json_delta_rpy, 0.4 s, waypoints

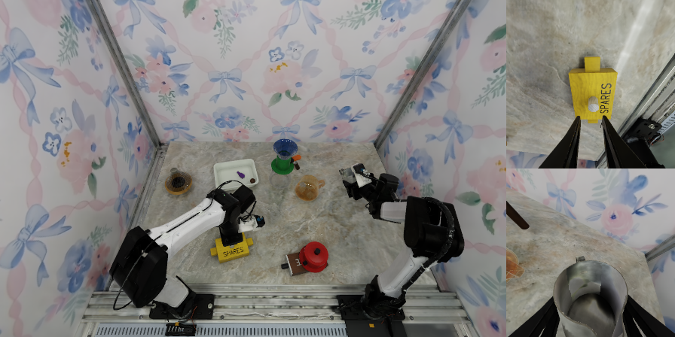R 465 -348 85, 89 20 -42, 34 -90 29, 73. L 196 153 95, 1 -1 -100, -96 -27 -1, 29. Camera -120 83 879, 63 0 -78, 0 -100 1

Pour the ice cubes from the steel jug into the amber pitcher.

{"right": {"position": {"x": 36.4, "y": -38.6, "z": 24.6}, "rotation": {"roll": 12.0, "pitch": -12.6, "yaw": 0.4}, "grip": 0.35}, "left": {"position": {"x": -0.1, "y": 0.1, "z": 0.2}, "rotation": {"roll": 0.1, "pitch": 0.0, "yaw": 0.0}, "grip": 0.32}}
